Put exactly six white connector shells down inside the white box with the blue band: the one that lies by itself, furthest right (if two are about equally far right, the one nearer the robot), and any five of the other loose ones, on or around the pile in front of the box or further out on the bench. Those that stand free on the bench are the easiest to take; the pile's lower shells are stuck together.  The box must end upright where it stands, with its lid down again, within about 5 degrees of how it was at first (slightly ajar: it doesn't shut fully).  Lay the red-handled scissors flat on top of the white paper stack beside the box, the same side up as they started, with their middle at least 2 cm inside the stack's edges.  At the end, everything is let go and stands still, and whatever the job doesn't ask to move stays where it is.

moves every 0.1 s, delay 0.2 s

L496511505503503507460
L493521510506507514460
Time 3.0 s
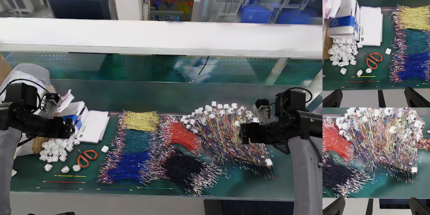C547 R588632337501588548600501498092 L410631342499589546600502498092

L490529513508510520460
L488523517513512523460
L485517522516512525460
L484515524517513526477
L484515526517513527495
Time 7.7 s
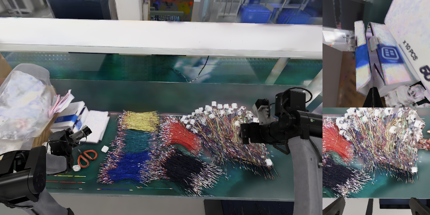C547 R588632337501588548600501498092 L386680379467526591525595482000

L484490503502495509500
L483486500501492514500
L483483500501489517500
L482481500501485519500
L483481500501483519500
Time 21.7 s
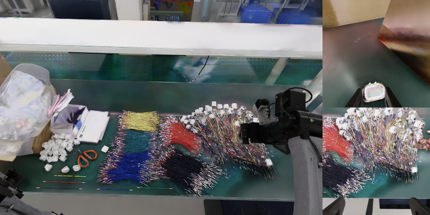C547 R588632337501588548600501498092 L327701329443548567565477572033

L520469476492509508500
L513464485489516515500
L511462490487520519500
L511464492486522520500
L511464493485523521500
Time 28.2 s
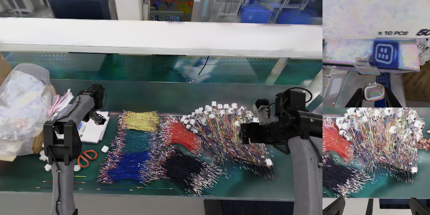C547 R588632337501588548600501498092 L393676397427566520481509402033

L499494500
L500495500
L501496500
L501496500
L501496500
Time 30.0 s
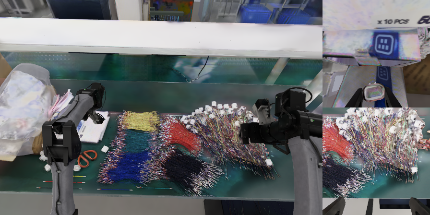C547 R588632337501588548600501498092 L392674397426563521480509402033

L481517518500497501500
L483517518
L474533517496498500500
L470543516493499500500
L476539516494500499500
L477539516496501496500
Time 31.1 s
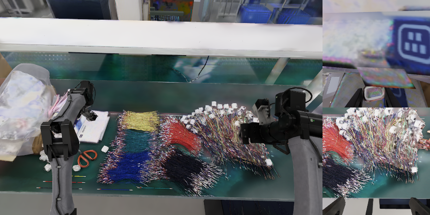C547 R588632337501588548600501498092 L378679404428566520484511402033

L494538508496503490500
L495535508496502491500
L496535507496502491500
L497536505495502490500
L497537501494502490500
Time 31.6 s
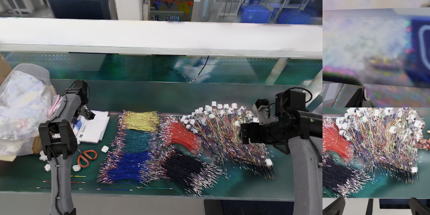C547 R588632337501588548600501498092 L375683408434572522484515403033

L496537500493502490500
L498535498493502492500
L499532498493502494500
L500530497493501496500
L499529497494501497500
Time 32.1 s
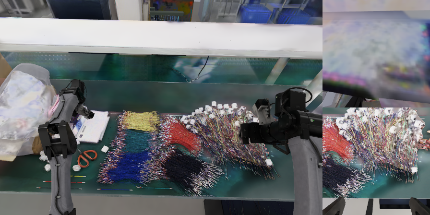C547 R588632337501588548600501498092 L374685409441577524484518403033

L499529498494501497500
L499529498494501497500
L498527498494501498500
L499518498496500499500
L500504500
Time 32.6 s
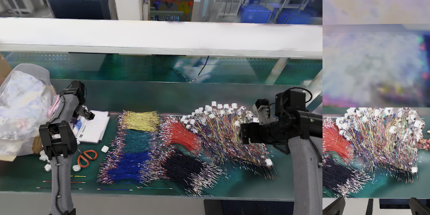C547 R588632337501588548600501498092 L374690409443579521484514402033

L500495501
L500497501
hold
hold
L500500499500500500514
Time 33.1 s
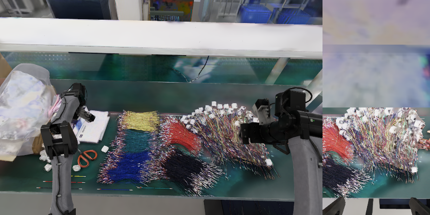C547 R588632337501588548600501498092 L374693409443580520484513402033

L500500500500500500509
hold
hold
hold
hold
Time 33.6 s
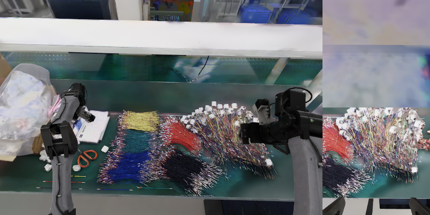C547 R588632337501588548600501498092 L374693409443580520484512402042

hold
L500491499501500506500
L500482499501500513500
L502475498501500516500
L501465497502499519500
L508462494502499518500
L516458491502499518500
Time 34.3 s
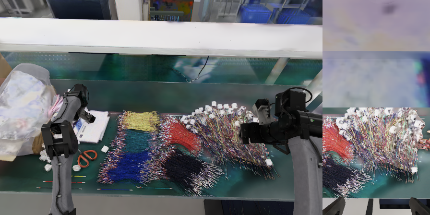C547 R588632337501588548600501498092 L374692408438576518483510402042

L526456489503499514500
L533452489504498511500
L526457491505498508500
L527456488505498505500
L529455486506498503500
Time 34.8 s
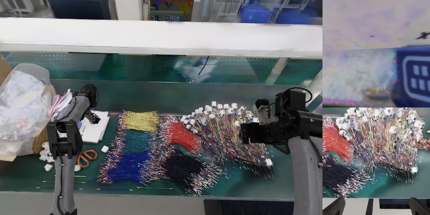C547 R588632337501588548600501498092 L383686406428567518480504402042

L535451485507499502500
L528454489508499502500
L522460481509493498500
L515468471509485494500
L512475463509479490500
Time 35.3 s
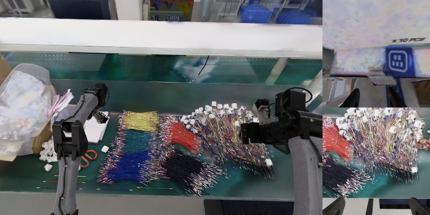C547 R588632337501588548600501498092 L395680403428567519478504403042

L512478459510477487500
L512480457511475485500
L513482455511475484500
L514487454510474483500
L514491454509474483500
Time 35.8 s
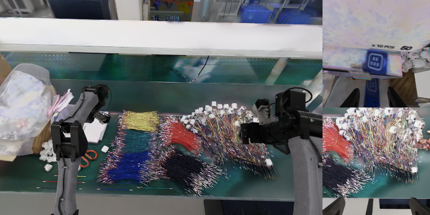C547 R588632337501588548600501498092 L399678392433574508501511401042

L514494456509473483500
L513494456508473483500
L515494458509473483500
L517495459509473483500
L522496463509473482500
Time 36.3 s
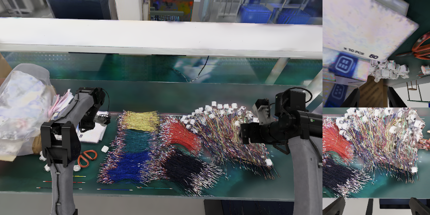C547 R588632337501588548600501498092 L404680377448586496531515406042

L525498469511473482500
L530500477511472482500
L534502482511472482500
L538503492512472482500
L542504497511473482500
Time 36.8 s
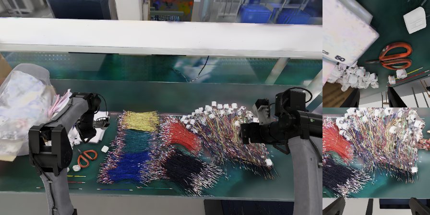C547 R588632337501588548600501498092 L410682364468594488559510420042

L532499501510480486500
L531499502509481487500
L530499502509482488500
L529500501508483488500
L524496502508487490500
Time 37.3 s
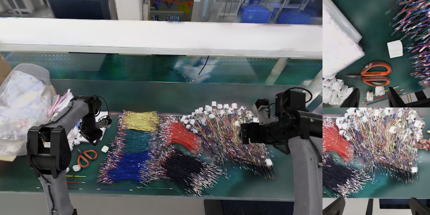C547 R588632337501588548600501498092 L419687362486598488579504439042

L519496502508488491500
L515497502508489492500
L514498501507490492500
L513498502507491492500
L512497503507491493500
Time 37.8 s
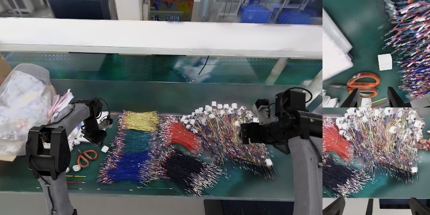C547 R588632337501588548600501498092 L424691362496599490587498450042

L511496503507491493500
L511495504507492493500
L510493503507493494500
L508490503506495495500
L506488503506496496500
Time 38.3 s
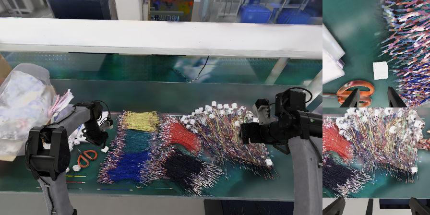C547 R588632337501588548600501498092 L427695361502600491590495456042

L506487502505496497500
L505487502505497497500
L505487501505497497500
L504489501504498498500
L503494501502498498500
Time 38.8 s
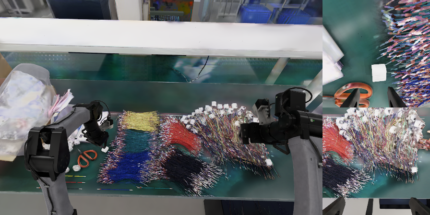C547 R588632337501588548600501498092 L428694362504600494591494458042

hold
L501503500
L500503500
L500503499
L499502499
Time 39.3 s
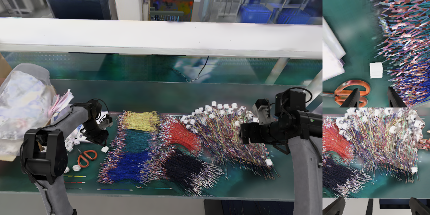C547 R588632337501588548600501498092 L429691362506600497591493460042

L499502499
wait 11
L502511498
L503520497
L504528497
L505531501
L505526504
L505521505
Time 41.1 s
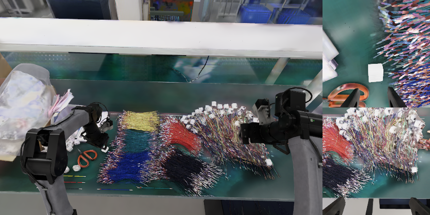C547 R588632337501588548600501498092 L428697360506600495591492460042

L504512506503500500495
L504507505502500500495
L504505504501500500494
L504504502501500501494
L504504502500500501494
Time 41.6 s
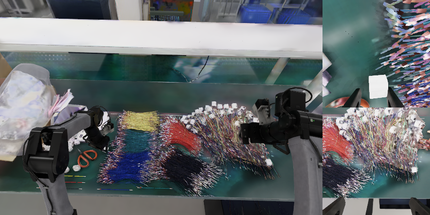C547 R588632337501588548600501498092 L428702361506600496591493460037

L503504502500500501494
L503504501500500501494
L502502501500500500494
L501500501501500500494
L500500500500500500494
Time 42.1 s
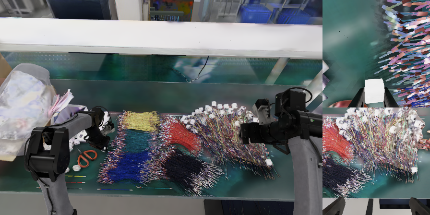C547 R588632337501588548600501498092 L429703361506600496592493460026

L500500500500500500494
L500500500500500500495
L500500500500500500495
L498484500500500500507
L497469501
L489454501499503503500
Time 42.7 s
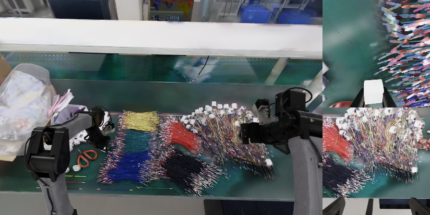C547 R588632337501588548600501498092 L429703361506600497592493460024

L482443502499506505500
L475448497498512509500
L469457490495518513500
L464466486493521515500
L461469487493523517500
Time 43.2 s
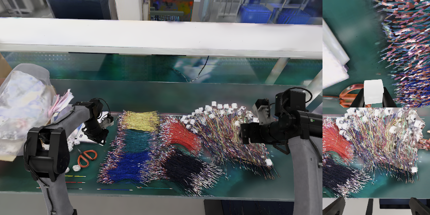C547 R588632337501588548600501498092 L427692365502600497589497456024

L460472492493524517500
L460474495492524518500
L462476502492525518500
L463479506491525519500
L465482510490525519500
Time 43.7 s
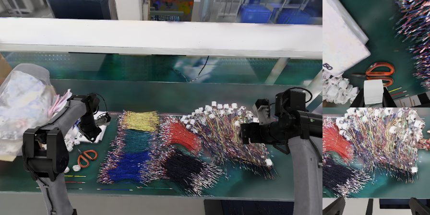C547 R588632337501588548600501498092 L417683365483598495575510435024

L467482513490524519500
L470482515490524519500
L473481516489524520500
L476482518489525520500
L477482519489525520500
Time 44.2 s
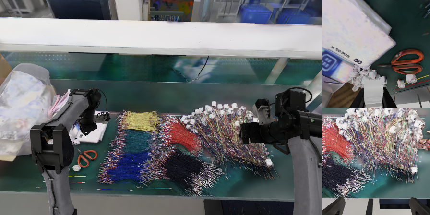C547 R588632337501588548600501498092 L408679373463593497553519417024

L481482520489525520500
L483482521489525520500
L483482522490525521500
L482482523490525521500
L482482527491525521500
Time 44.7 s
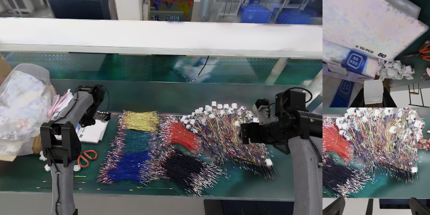C547 R588632337501588548600501498092 L403676383445583504525521405024

L483482533493525521500
L481484534494524521500
L479487534494523521500
L472495532495516517500
L464506529495508513500
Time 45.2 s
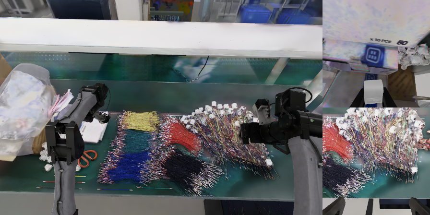C547 R588632337501588548600501498092 L399674393432572515494514401024

L469508521496503509500
L462509517498500507500
L460506514499499506500
L467500512500499506500
L466505510500499503500
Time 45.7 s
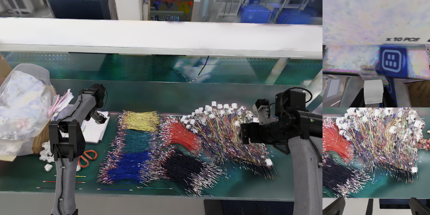C547 R588632337501588548600501498092 L391681401428567517484507402024

L465512506498499500500
L468511504498499499500
L473512504498500495500
L479510505498501493500
L484507507499501492500
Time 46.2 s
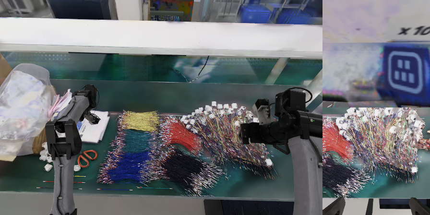C547 R588632337501588548600501498092 L380686402427567514487506401024

L486505505499501492500
L489506502498501493500
L491507498496502493500
L492507497495502493500
L492507496495502493500
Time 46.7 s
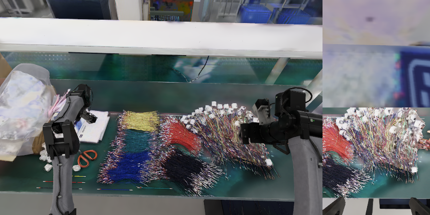C547 R588632337501588548600501498092 L376690405434574515488510401024

L491509496495501493500
L492507494495501494500
L493505494495501496500
L495503493495502497500
L496502494496502498500
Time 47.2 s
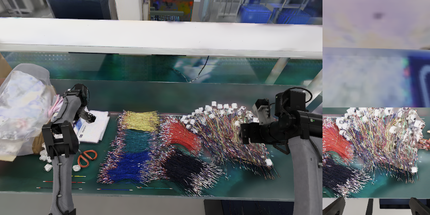C547 R588632337501588548600501498092 L375692406440579515489510401024

L495502494496501499500
L495502494496501499500
L495501494496501499500
L496500496
L497498499
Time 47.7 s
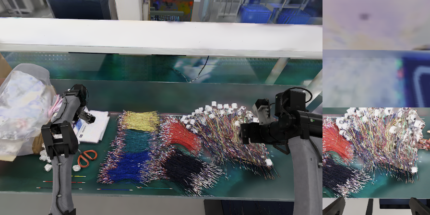C547 R588632337501588548600501498092 L374693405442580513488508401024

L499497501
L500498502
hold
hold
hold
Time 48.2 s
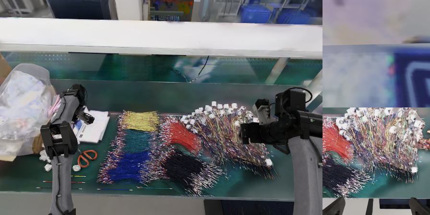C547 R588632337501588548600501498092 L373693404442581512488506401024

hold
hold
L500499500501500501517
L500499500500500501517
L500499500500500501510
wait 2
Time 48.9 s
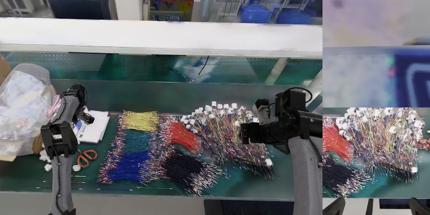C547 R588632337501588548600501498092 L373693404442581512488506401039

hold
L500490501501500506500
L499481501502500512500
L500476500502500515500
L503468501504500515500
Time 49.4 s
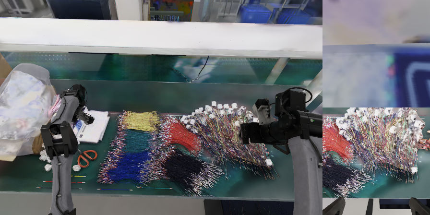C547 R588632337501588548600501498092 L373693404441580511488505401040

L510465501505500515500
L516462500506501515500
L526458499506501512500
L533455500508501509500
L537452499509501505500
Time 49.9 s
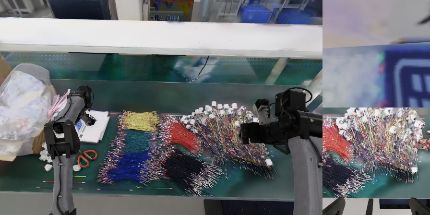C547 R588632337501588548600501498092 L376689403428569511485501401040

L538451494508501502500
L535452492508501501500
L529458479508499497500
L523464467508498493500
L518471462508497491500
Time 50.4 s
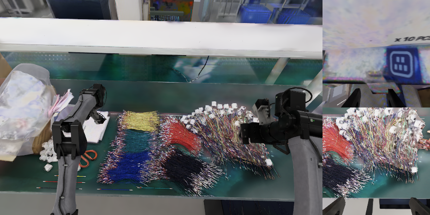C547 R588632337501588548600501498092 L391682403426565518479503402040

L514479464511496487500
L511489466512495484500
L511496464512495481500
L509494477511496484500
L510494479512496484514
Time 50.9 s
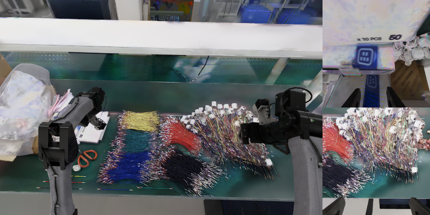C547 R588632337501588548600501498092 L396678386432572516482504402040

L508496475512494483514
L506499463511494481507
L505494474511494484500
L506493477512495484500
L508497475511495482500
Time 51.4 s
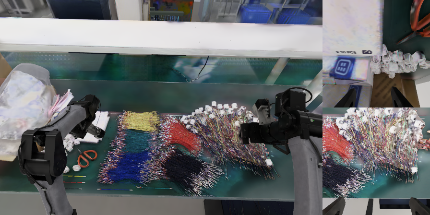C547 R588632337501588548600501498092 L399680372444582516486510401053

L508502464509494480500
L507498475509495484500
L509497476510495484500
L510500474510495482500
L510503464510495480500
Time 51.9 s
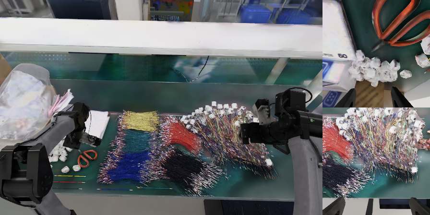C547 R588632337501588548600501498092 L399682359457588517493516401053

L508498476509495484500
L510498478509496484500
L511501477509497483500
L510504469508496482500
L511501474508497484500
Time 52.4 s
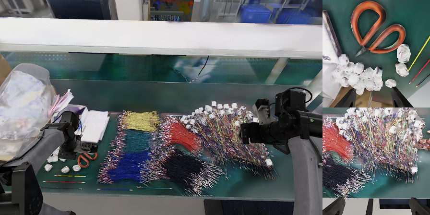C547 R588632337501588548600501498092 L400684346470593520501521402053

L511503485507499485500
L511507491507500486500
L510509495506500488500
L509507498507501489500
L509503502508501491500
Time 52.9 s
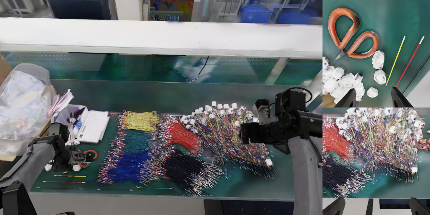C547 R588632337501588548600501498092 L401688335483597520511522403053

L507502502508501492500
L507501502508501492500
L507501502507501492500
L507501502507500492500
L507498503507501494500
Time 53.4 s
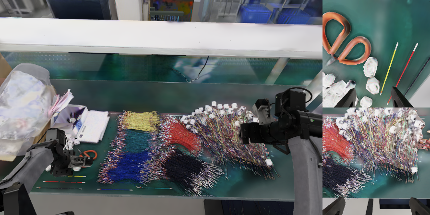C547 R588632337501588548600501498092 L401692332490597521513522403053

L507496504507501495500
L506494505507501496500
L506494505507501496500
L506495505506501496500
L505495504506501496500
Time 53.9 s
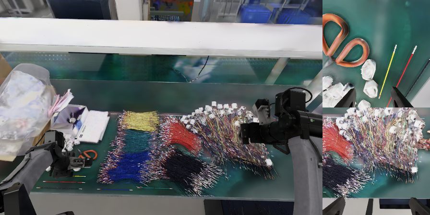C547 R588632337501588548600501498092 L402693332492597522514523404053

L504495504505501497500
L503497503503500498500
L502499502
hold
hold
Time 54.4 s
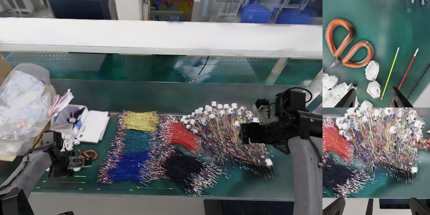C547 R588632337501588548600501498092 L403692333495596527514527405053

hold
hold
L500510502
L499519505
L499527507
L498531509
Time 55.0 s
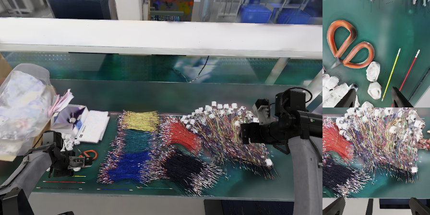C547 R588632337501588548600501498092 L403693333496596528514528405053

L498524509
L498517510
L499509508501500501495
L499506505500500500495
L500505502499499500494
